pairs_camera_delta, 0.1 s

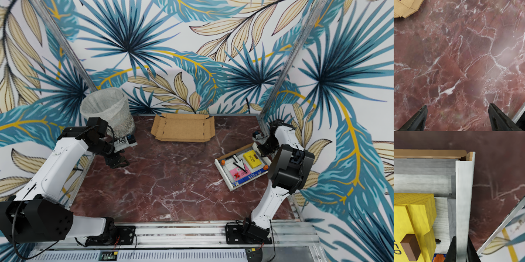R 387 139 839, 1 61 79, 91 -34 24, 9. L -341 126 682, 28 45 85, 51 68 -53, 75. Camera 798, 1 -62 -78

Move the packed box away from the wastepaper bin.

R: position x=+15 y=-3 z=+9 rotation rx=-1.0 ry=-1.8 rz=+0.2 grip=-9 | L: position x=+0 y=+0 z=+0
